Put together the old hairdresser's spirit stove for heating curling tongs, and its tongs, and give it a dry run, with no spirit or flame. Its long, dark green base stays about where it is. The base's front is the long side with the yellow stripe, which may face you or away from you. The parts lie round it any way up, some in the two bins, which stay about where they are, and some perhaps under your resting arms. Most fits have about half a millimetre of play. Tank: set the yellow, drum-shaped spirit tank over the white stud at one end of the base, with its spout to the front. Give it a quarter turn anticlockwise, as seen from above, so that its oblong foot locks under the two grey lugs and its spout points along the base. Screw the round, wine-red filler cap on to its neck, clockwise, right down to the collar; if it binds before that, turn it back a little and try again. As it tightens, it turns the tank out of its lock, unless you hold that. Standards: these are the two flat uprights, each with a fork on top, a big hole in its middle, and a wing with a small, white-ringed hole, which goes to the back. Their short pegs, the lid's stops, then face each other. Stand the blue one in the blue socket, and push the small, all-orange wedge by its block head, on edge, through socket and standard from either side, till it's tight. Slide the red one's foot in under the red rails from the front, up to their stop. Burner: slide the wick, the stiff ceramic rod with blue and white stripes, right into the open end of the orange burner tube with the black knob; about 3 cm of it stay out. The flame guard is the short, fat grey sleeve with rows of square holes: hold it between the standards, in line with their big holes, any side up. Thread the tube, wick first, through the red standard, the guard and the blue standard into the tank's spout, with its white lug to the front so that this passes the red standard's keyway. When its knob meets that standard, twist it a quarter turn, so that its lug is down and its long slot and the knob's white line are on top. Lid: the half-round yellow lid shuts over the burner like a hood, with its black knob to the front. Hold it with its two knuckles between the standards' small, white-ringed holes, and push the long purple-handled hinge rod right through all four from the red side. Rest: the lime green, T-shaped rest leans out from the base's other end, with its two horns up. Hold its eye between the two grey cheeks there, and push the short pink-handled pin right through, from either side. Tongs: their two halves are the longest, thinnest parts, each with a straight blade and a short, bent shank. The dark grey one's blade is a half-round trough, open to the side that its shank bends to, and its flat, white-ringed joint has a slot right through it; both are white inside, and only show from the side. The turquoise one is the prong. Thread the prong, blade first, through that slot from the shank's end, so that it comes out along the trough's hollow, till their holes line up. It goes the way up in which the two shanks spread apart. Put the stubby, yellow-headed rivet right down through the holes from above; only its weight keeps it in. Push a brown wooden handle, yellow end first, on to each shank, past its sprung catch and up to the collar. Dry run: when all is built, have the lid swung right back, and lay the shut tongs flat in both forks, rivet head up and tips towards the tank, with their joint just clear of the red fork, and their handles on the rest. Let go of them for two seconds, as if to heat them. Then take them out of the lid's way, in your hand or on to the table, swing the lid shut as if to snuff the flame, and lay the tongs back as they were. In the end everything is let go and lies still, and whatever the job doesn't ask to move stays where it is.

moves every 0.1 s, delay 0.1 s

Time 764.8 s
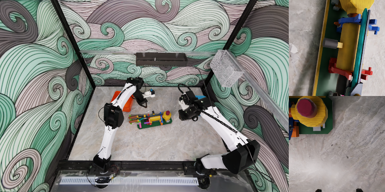C550 R567676352495596529598499520038 L507688379548585480534461415000

L505544498484498492500
L511537496489500494500
L512533493492500496500
L513531493493501497500
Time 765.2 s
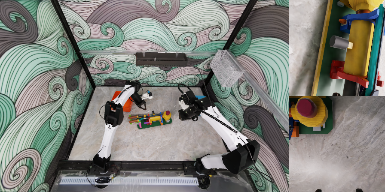C550 R567676352495596529598499520038 L506697380554579472534449421000

L511527494494501498500
L511522495495500498500
L511524493494500499500
L512525490493500500500
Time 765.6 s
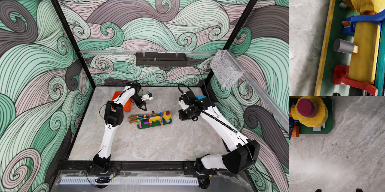C550 R567676352495596529598499520038 L507700380556578472533448421000

L513523490494500500500
L513522490494500500500
L512521490494500500500
L510517491495500499500
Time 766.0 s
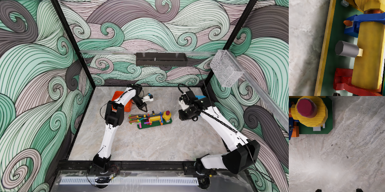C550 R567676352495596529598499520038 L509704379556578472533448421000

L508515492495500499500
L507513492495500500500
L507509493495501499500
L507509492495501500500
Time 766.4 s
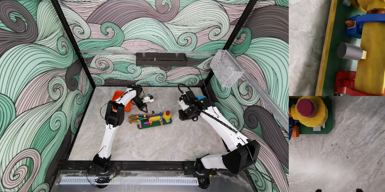C550 R567676352495596529598499520038 L509705379556578472533448422000

L507509492495501500500
L506509493495500500500
L504510494495500500500
L501509496496500501500
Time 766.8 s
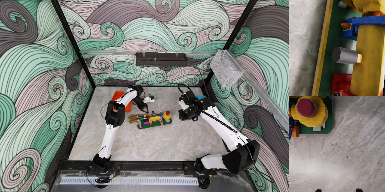C550 R567676352495596529598499520038 L511705378556577470532446422000

L499508498497500501500
L499504498
hold
L499498500
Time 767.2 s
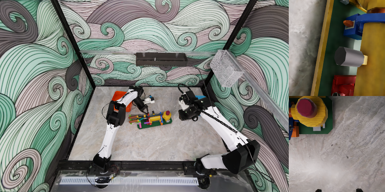C550 R567676352495596529598499520038 L511708377556576468533444424000

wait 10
L500497501
L500495501502500499500
L501495499
L501495498
L501495497
L502492497503500499500
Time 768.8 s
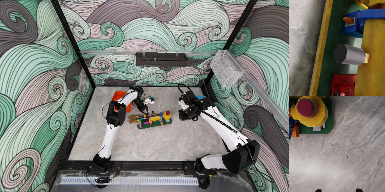C550 R567676352495596529598499520038 L510709376555576466533443425000

L503489497504500499500
L504489497504500499500
L505490496504500499500
L505492496503500499500
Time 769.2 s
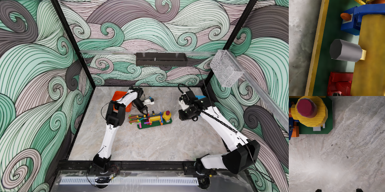C550 R567676352495596529598499520038 L510709374555576466533443425000

L504492496503500499500
L504492496
L504494496
L504496496
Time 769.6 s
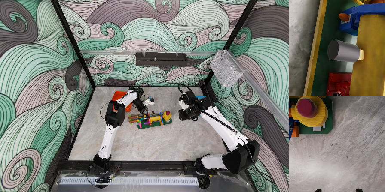C550 R567676352495596529598499520038 L510709374556576467533444424000

L504496496
L504496496
L504494496
L504494496
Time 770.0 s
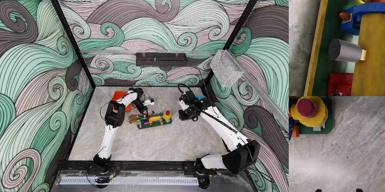C550 R567676352495596529598499520038 L510709374556576468533444424000

L504494496
L504493496
L504493497
L503493497
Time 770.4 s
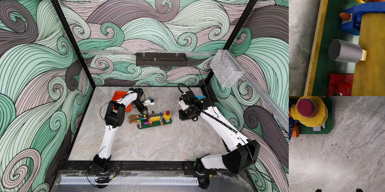C550 R567676352495596529598499520038 L511710374556577468533445424000

L503493497
L500500500500500500500
L500500500
hold
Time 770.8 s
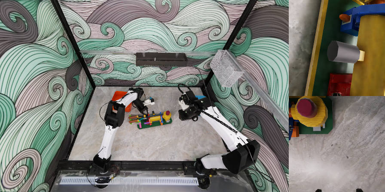C550 R567676352495596529598499520038 L511709374555578470533446422000

L500503499
L500503499
L497501502
L494499505
L488489510499500500500
L481483515
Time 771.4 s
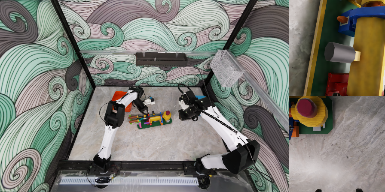C550 R567676352495596529598499520038 L511706374555577470533446422000

L475477519504500499540
L469477519507499499540
L468479516511499498530
L473470515518499496506
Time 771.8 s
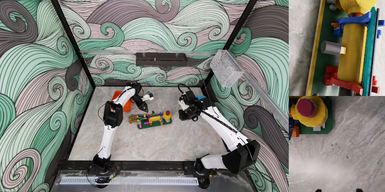C550 R567676352495596529598499520038 L507697378558577472531448420041

L480469514520500496500
L486475518520500496500
L489491521514500498500
L489507520509499500500
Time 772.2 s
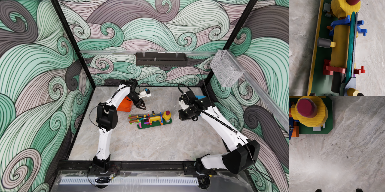C550 R567676352495596529598499520038 L504684377562577483528458414045

L489512518505499501500
L489512517505499501500
L490510517505499501500
L490510517505498501500
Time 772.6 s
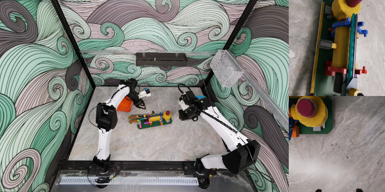C550 R567676352495596529598499520038 L504684377562577484528460413045

L491510515504498502500
L494510510502499502500
L497509505
L499508502
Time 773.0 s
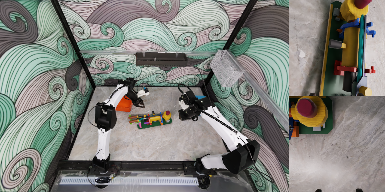C550 R567676352495596529598499520038 L501684381563577489529463411045

L499507501
L499506500
L500504500
hold
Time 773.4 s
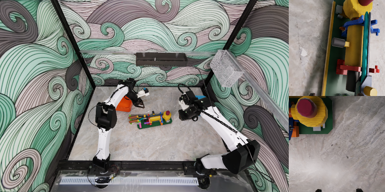C550 R567676352495596529598499520038 L501686382561578488529464412045

hold
hold
hold
hold
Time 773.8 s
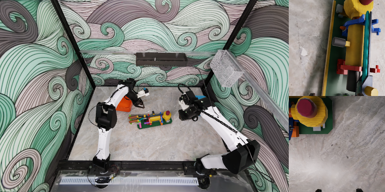C550 R567676352495596529598499520038 L501687382561578488529464412045

hold
hold
hold
hold
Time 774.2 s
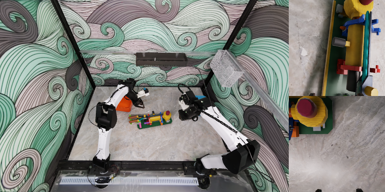C550 R567676352495596529598499520038 L501687382561578488529464412045

hold
hold
hold
hold
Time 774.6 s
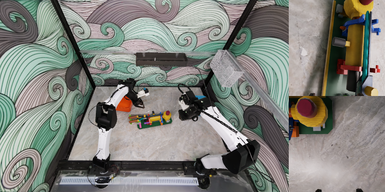C550 R567676352495596529598499520038 L501687382561578488529464412045

done
